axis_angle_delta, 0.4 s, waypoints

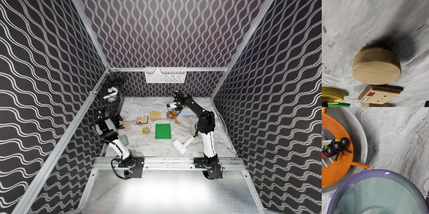R 487 -89 124, 40 14 -91, 90 13 41, 64. L 313 434 85, 17 -38 -91, 91 42 0, 92. Camera -126 58 887, 63 1 -78, 1 -100 -1

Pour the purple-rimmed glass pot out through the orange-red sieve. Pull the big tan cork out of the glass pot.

right position: 3.9 3.0 3.7; rotation: 0.97 -0.05 -0.22 27.8; gripper: 5.3
left position: 0.0 0.0 0.0; rotation: -0.60 0.72 0.36 0.1; gripper: 9.3
